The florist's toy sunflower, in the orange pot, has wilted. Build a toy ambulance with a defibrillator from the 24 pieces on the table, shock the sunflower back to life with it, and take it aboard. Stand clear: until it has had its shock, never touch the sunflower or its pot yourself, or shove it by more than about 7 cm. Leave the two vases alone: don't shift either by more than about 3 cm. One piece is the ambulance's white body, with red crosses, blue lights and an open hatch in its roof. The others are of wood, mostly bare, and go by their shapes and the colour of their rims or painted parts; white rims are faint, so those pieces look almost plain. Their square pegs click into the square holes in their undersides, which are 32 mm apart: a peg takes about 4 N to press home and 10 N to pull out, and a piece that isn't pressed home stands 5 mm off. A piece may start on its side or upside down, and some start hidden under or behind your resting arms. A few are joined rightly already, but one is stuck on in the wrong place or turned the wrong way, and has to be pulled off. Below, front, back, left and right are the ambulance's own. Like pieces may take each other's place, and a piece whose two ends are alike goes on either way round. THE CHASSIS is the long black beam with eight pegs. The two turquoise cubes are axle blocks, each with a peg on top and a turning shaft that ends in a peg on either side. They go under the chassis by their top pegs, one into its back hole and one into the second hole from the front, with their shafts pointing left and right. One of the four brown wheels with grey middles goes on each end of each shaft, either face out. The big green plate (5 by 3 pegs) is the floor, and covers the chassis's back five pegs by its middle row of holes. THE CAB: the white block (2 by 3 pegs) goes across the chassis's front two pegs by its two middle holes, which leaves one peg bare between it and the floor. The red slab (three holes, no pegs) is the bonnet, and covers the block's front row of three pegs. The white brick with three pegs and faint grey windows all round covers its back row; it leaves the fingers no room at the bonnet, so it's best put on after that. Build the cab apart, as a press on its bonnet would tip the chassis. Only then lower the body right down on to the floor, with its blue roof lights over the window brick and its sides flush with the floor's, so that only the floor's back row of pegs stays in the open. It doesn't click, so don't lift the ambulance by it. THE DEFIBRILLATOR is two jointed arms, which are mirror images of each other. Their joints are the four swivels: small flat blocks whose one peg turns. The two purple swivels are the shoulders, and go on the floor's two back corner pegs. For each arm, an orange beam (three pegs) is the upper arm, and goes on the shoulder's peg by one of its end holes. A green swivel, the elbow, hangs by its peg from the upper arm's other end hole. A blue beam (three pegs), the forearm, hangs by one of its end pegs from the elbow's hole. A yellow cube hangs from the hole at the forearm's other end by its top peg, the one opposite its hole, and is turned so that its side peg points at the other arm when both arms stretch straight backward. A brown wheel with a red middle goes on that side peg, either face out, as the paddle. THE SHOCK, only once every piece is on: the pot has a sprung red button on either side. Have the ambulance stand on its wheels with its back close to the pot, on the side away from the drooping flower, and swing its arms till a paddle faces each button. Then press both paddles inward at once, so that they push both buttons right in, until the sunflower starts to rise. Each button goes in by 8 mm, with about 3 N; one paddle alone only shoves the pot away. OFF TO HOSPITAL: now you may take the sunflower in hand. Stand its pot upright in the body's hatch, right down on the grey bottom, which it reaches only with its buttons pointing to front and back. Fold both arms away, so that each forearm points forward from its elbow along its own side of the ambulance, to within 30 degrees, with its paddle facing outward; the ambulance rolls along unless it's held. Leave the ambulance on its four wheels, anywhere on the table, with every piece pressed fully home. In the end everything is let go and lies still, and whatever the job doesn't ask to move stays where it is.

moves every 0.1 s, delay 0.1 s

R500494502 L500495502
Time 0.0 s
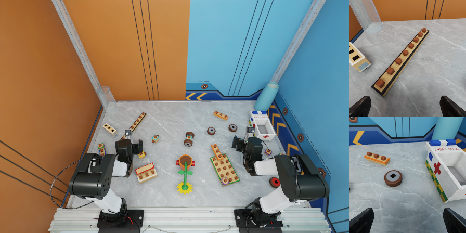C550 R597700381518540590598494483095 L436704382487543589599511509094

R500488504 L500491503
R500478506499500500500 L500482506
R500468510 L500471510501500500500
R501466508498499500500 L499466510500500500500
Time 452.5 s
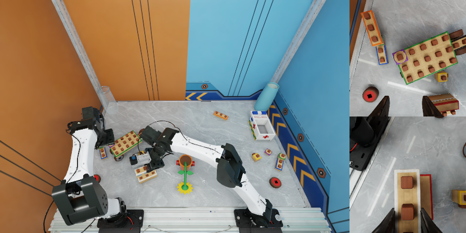C550 R465692331453586477459502591031 L418675359494594533596497527045

R499518505502501497490
R499518504502501497490
R499518504502501497490
R499518504502501497490
R499518504502501497490
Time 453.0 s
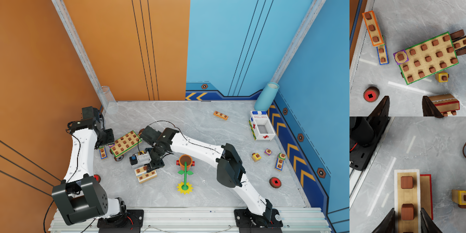C550 R465692331454586477459502591031 L418675359493594533596497527045

R499518504502501497490
R499518504502502497490
R499517503501501497490
R499515502
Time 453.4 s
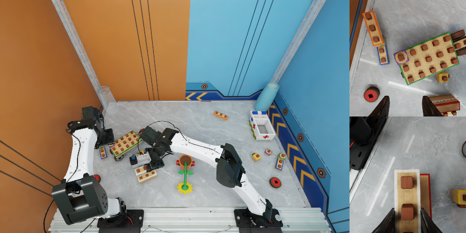C550 R465693332454586479459501591031 L418675359493594533596497527045

R499510501
R499507501
R499504501
R499504501
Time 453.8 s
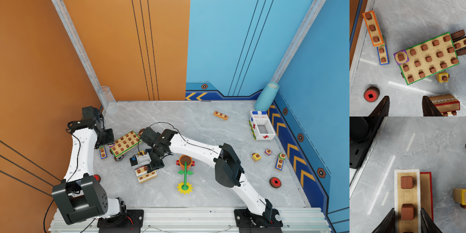C550 R465695332455587479459502591031 L418675359493594533596497527045

R499504501
R499504501
R499504501
R499504501
R499504500
R499504500
R499503500
R499502500
R499502499
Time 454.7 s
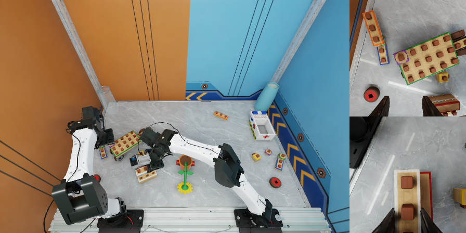C550 R465696333456587479460501591031 L418675359493594533596497527045

R499505499
R499508498501500500490
R499510498
R500510497
R499506497502500500490
R498506498
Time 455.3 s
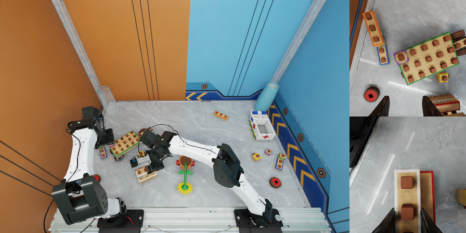C550 R465699332456587480459501591031 L418675359493594533596497527045

R499506498
R499502498
hold
hold
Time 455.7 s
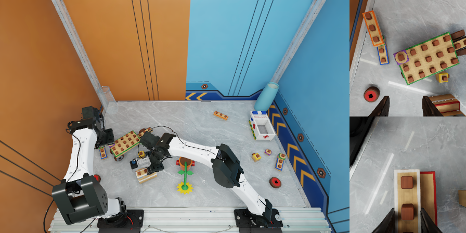C550 R464701332456588481459500591031 L418675359493594533596497527045

R500498499
hold
hold
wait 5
R501498500
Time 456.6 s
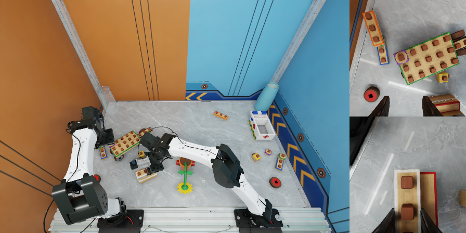C550 R464702332456588481459500591031 L418675359493594533596497527045

R500495501
R500494501
R500494501
R500494501
R500494501
R500494501
R500494501
R500494501
R500494501
R500494501
R500494501
R500494501
R500494501
R500494501
R500494501
R500493501
R499493500501500502490
R499493500
R499493500
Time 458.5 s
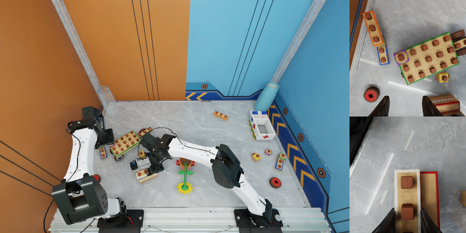C550 R464702332456588481459500591031 L418675359493594533596497527045

R499495501
R500498501
hold
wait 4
R499499500501500500490
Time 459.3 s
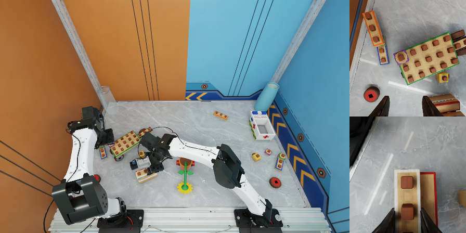C550 R464701332456588481459499591031 L418675359493594533596497527045

hold
hold
hold
hold
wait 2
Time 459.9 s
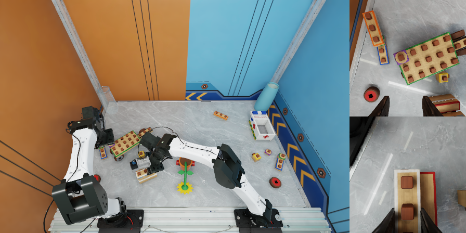C550 R464701332456588482459498591031 L418675359493594533596497527045

hold
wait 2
R499500499
hold
hold
